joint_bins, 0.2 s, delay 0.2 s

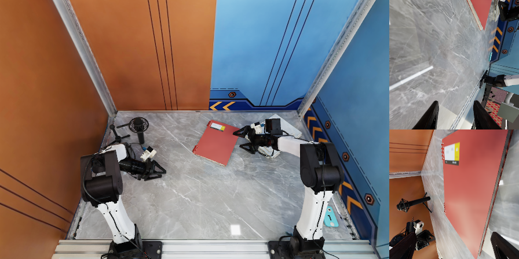R joints 4 120 74 -4 -48 48, 477 -145 84, 38 77 -51, -21 -46 -86, 94. L joints 13 110 64 -61 56 22, 297 231 74, 2 -84 -54, 0 -54 84, 45. Camera -111 77 890, 63 0 -77, 0 -100 0

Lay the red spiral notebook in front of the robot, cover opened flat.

128 135 124 140 128 128 255 128 128 128 128 128 128 121
